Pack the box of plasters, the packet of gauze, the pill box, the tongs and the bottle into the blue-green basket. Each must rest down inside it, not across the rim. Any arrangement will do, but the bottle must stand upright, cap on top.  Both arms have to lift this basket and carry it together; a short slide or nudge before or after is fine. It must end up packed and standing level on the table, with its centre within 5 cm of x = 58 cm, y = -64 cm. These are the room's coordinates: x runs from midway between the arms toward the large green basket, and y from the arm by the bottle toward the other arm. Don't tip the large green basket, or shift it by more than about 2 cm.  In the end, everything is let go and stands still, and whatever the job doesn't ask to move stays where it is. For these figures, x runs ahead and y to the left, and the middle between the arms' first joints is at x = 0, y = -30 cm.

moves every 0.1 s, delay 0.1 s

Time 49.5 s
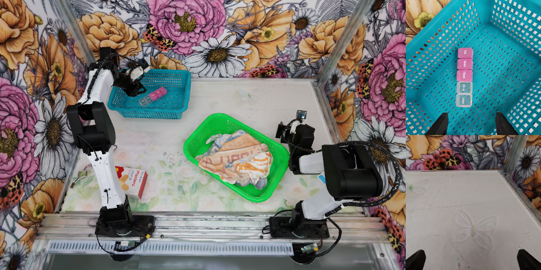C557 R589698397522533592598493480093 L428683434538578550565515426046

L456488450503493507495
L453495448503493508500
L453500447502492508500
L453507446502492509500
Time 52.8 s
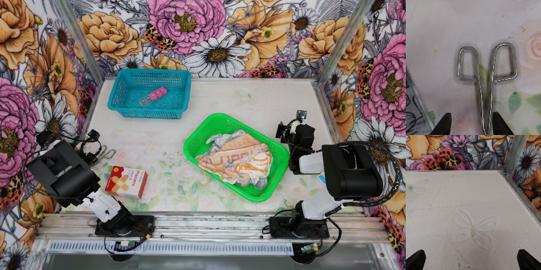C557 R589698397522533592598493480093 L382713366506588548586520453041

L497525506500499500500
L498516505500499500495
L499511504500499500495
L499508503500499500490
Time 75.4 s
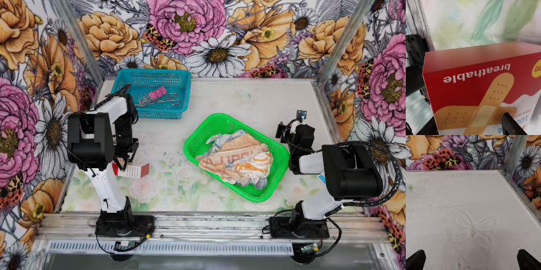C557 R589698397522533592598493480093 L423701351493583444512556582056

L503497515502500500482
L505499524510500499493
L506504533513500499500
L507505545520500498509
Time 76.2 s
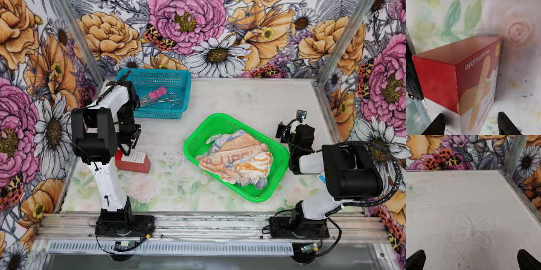C557 R589698397522533592598493480093 L425699366495591458513542590055

L505484526528501496510
L503483512522501497509
L501485500515501498500
L499486486512501498512
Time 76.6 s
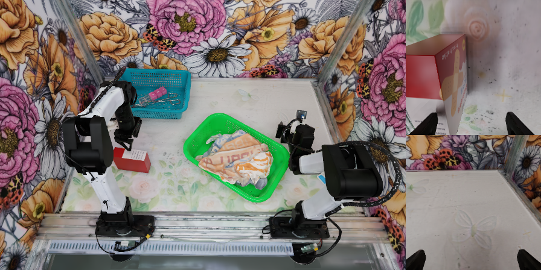C557 R589698397522533592598493480093 L427696373498599483514517598069

L498486476513501498510
L495483473513500500512
L492482477512498501507
L487486485508496510505
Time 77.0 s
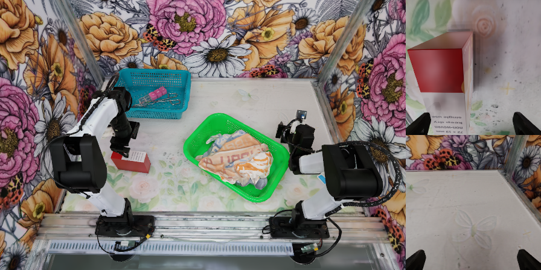C557 R589698397522533592598493480093 L427694366500600494515506599083

L483491488503494517500
L481490491503492530500
L482486492505492538500
L488484493507494542500
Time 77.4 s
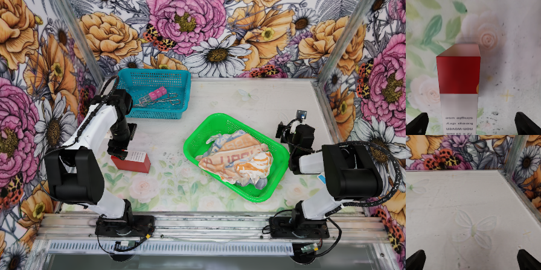C557 R589698397522533592598493480093 L424691363489599500511501599087

L489482494508496543500
L496488493504499533500
L500496492499502523500
L496499492497501515500
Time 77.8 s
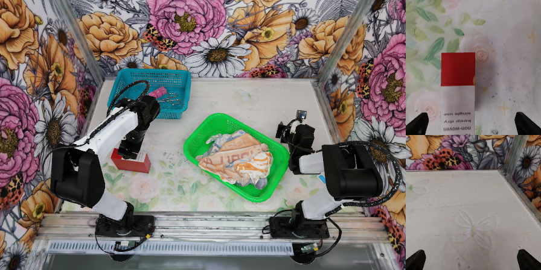C557 R589698397522533592598493480093 L427688363455589510513496599087

L492497492497500511500
L490495492497500508500
L490495492497500507500
L491496491496500507500
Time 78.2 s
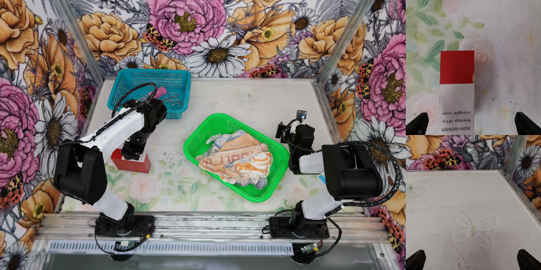C557 R589698397522533592598493480093 L428689364451586510514496599087

L491496491496500507500
L493496492496500506500
L495498495497501504500
L497499497
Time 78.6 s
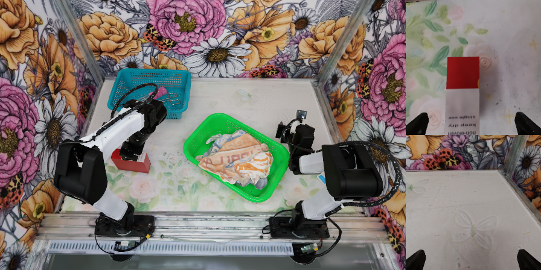C557 R589698397522533592598493480093 L426688362447584508514499599087

hold
hold
hold
hold
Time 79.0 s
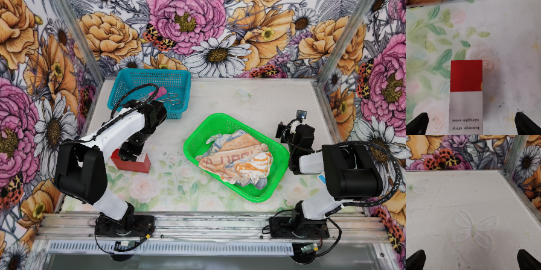C557 R589698397522533592598493480093 L426688361445583507514500599087

L500511503503500500495
L500522505506500501495
L500533505506500501495
L501537507507500500495
L501533506505500500495
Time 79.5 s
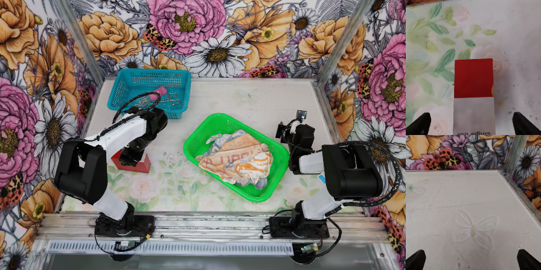C557 R589698397522533592598493480093 L424695359443582506515503599081

L501529504503500500495
L503517507504499499495
L503508508505499498495
L504502509505499498495
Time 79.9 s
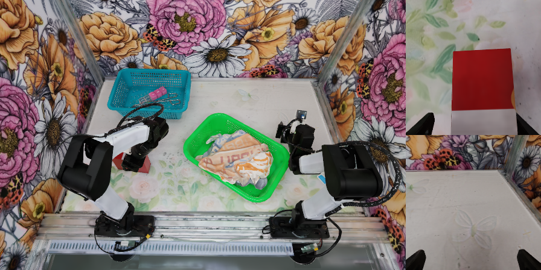C557 R589698397522533592598493480093 L423704357441581505515505599074

L503501508505499499495
L502501506504499499495
L502501506504499499495
L502501505503500499495
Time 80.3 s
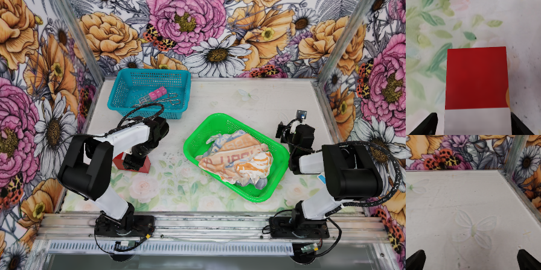C557 R589698397522533592598493480093 L424704358442581507515502599068

L501500503502500499495
L500500502501500500495
L500500500500500500495
L500500500500500500495
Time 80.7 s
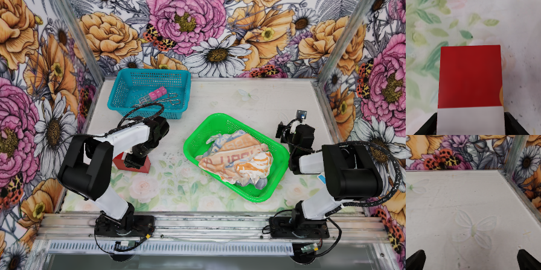C557 R589698397522533592598493480093 L424704360443581509515500599061

L500500500500500500495
L500500500500500500495
L500500499500500500495
L500500499500500500495
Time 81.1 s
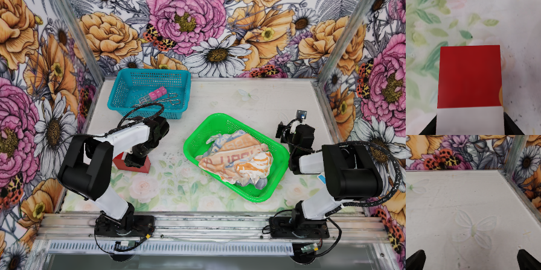C557 R589698397522533592598493480093 L424704360443581509515500599055

L500500499500500500495
L500499500500500500495
L500499500500500500495
L500499500500500500495
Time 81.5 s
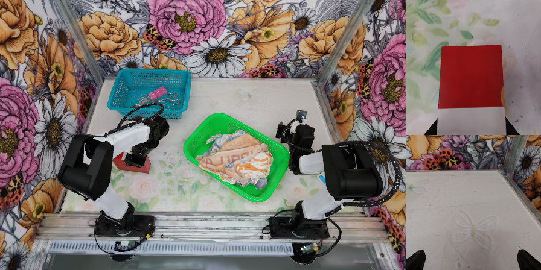C557 R589698397522533592598493480093 L424704359442581508515500599048

L500499500500500500495
L500499500500500500495
L500499500500500500495
L500499500500500500495
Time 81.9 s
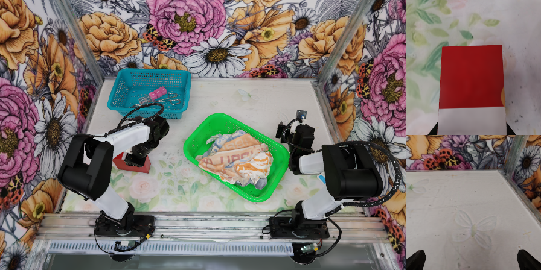C557 R589698397522533592598493480093 L424704359442581508515500599043

L500499500500500500495
L500499500500500500508
hold
hold
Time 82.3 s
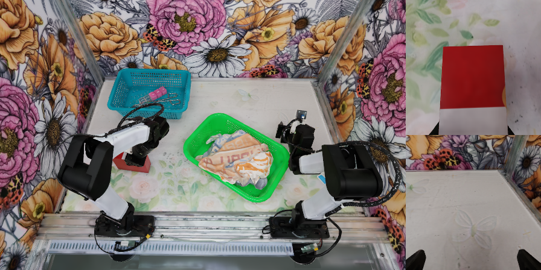C557 R589698397522533592598493480093 L424704359442581508515500599042

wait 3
L499487496496502501500
L497475492493504502500
L497457506492511499500
L498444520493519496500
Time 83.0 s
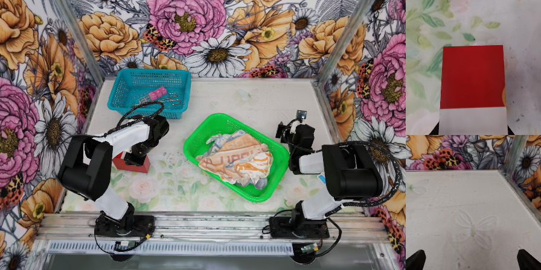C557 R589698397522533592598493480093 L424701359442581507516503599042

L496439540494527493500
L492442550493532492500
L491449552493533491500
L493455551493533491500
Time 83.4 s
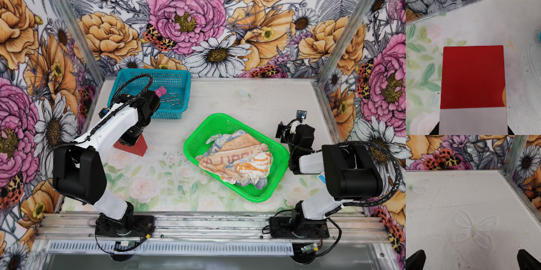C557 R589698397522533592598493480093 L423681372449584519537501593042

L496464550493531492500
L498470551494530492500
L498475557498530493500
L498478561503531494500
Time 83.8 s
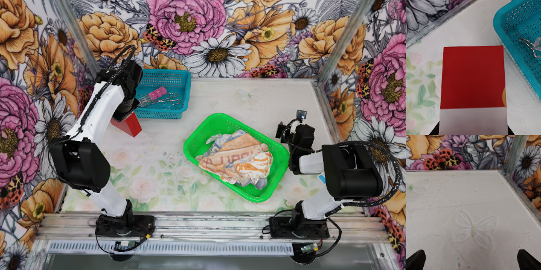C557 R589698397522533592598493480093 L420667388461588526560502580042

L495481578510538500500
L494481595517545505500
L492486607521549507500
L491488611523550507500
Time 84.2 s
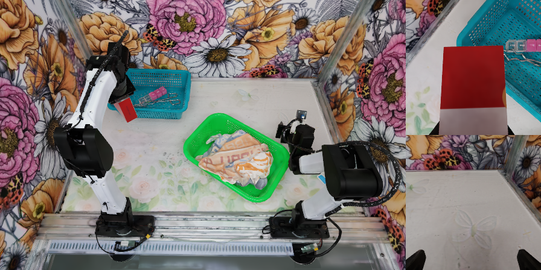C557 R589698397522533592598493480093 L417664403471589536579501561042

L491489609524549507500
L491486606525547507500
L491491595524542506500
L490497585522538505500
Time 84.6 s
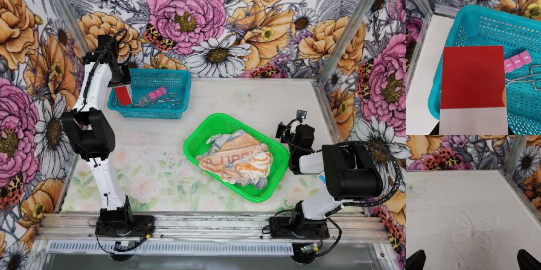C557 R589698397522533592598493480093 L412670433489583554598500519042

L491503562516524502500
L493506546510513500500
L497507533508507499500
L499507528507505499500
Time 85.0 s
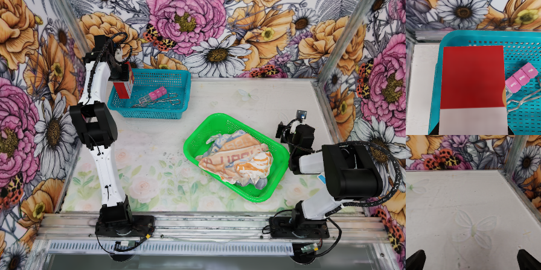C557 R589698397522533592598493480093 L409679447499582558600502500042

L500520524505504498500
L500532524503504498500
L499529525505503498500
L499521527507503498500
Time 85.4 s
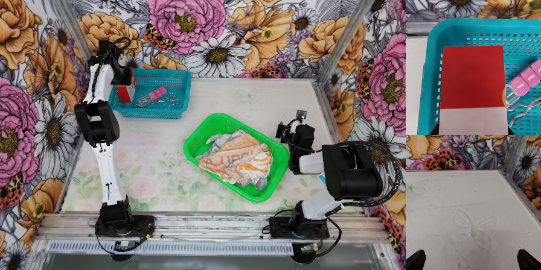C557 R589698397522533592598493480093 L409689449500585552600501499042

L498516527511503499500
L498515526513503499500
L499514522511503499500
L500507518510503498500
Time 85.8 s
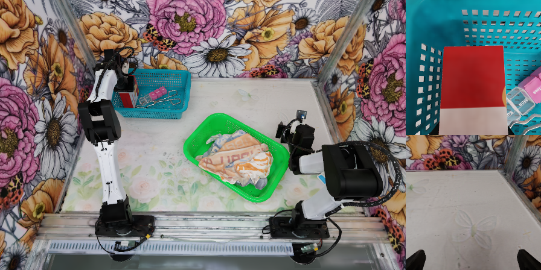C557 R589698397522533592598493480093 L409701450500587550600500499042

L500500516509503498515
L500499514508503498515
L500497514508503498509
L500494514508503498500
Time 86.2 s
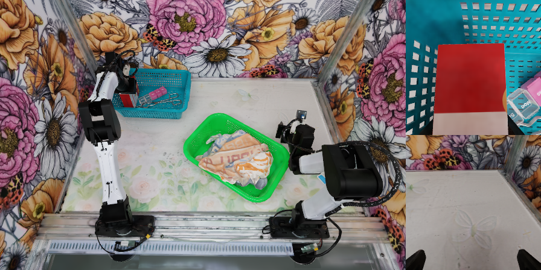C557 R589698397522533592598493480093 L409703451500586550600500499056

L500493515509503498500
L500493515509503499500
L500492514508503499500
L499491513507502500500
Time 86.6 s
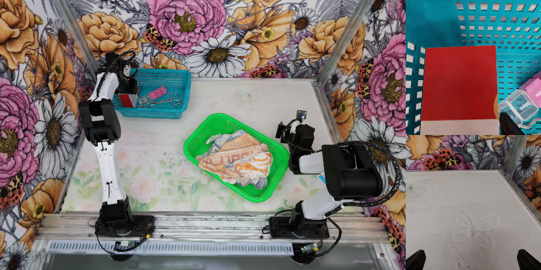C557 R589698397522533592598493480093 L409704451502586552600499497056

L498492510506501500500
L497494508505500500500
L497496505
L497499501
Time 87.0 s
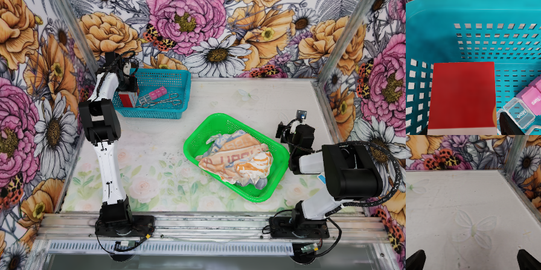C557 R589698397522533592598493480093 L410702454504582557600499495056

L499500498
L500501498
L500499498
L500497499
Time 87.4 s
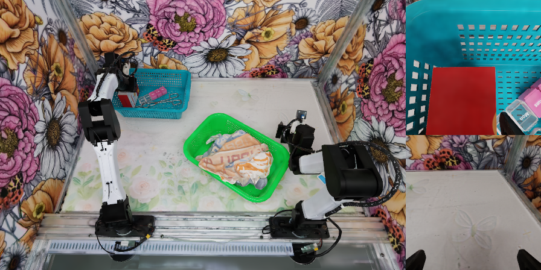C557 R589698397522533592598493480093 L409702455503582557600499496056

L500497499
L500497499
L500498499
L500497499
L500497499
R500495497496500500500 L501495495497500500500
R500490493493500500500 L501492491495500499500
R501474491492501500500 L501478492496500500500
R502461491493501500500 L501465496
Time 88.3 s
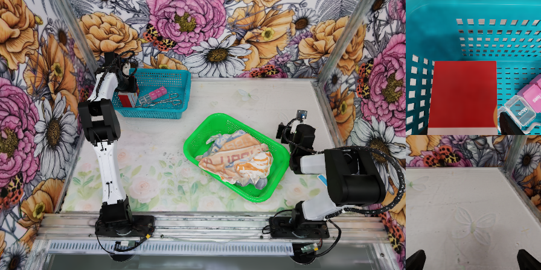C557 R589696396522536591598492480093 L409701453504584555600498496056

R498462492494501498500 L500465499500500500500
R495469492494501497500 L500473499501500500500
R482481494493497490494 L500486494499500500500
R473484496493493483494 L500488490498500500500
